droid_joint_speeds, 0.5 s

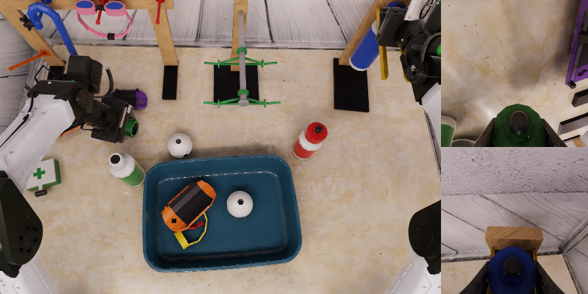R joints -6 128 118 -14 -3 0, 652 -376 246, 91 -6 -41, -7 -100 -2, 47. L joints -2 124 97 -53 16 -80, 454 238 51, 16 -29 -94, 95 -22 23, 47. Camera 154 -4 754, 34 1 -94, 2 -100 0

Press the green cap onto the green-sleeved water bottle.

[0.00, -0.01, -0.03, 0.04, 0.01, 0.00, 0.51, 0.00, 0.00, 0.00, 0.00, 0.00, 0.00, 0.67]
